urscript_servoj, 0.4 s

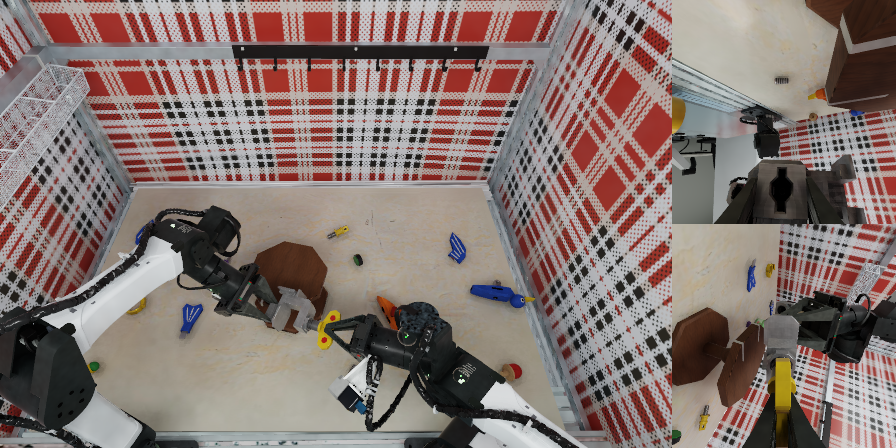R joints 42 41 27 -4 -23 -108, 171 -61 219, 39 87 -29, -6 34 94, 8. L joints -26 93 77 -66 46 -93, 226 59 186, -23 -70 -68, 91 -40 10, 31. Camera -124 -61 876, 64 -1 -77, -1 -100 1
servoj([0.7404, 0.7098, 0.4708, -0.0759, -0.3969, -1.8862]) # right
rq_move(233) # right
servoj([-0.4551, 1.6156, 1.3442, -1.1598, 0.8112, -1.6272]) # left
rq_move(169) # left

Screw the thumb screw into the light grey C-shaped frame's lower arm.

servoj([0.7589, 0.7737, 0.4474, 0.0311, -0.3879, -1.8745]) # right
rq_move(255) # right
servoj([-0.4557, 1.6163, 1.3432, -1.1614, 0.8025, -1.6262]) # left
rq_move(255) # left
